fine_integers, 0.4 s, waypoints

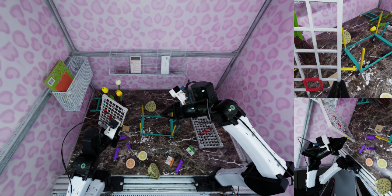R 218 -15 402, 13 86 -49, 34 -50 -80, 28. L 228 217 249, 80 -44 -40, -54 -83 -17, 4. Camera -81 59 886, 63 1 -77, 0 -100 -1
21833,-1456,40174,-20798,-2877,-3422,2772,22814,21720,24930,23417,-8377,16133,356

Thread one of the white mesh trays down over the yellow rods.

22012,-1239,39892,-20826,-2859,-3416,2836,24530,16387,30855,19186,-8731,18693,0
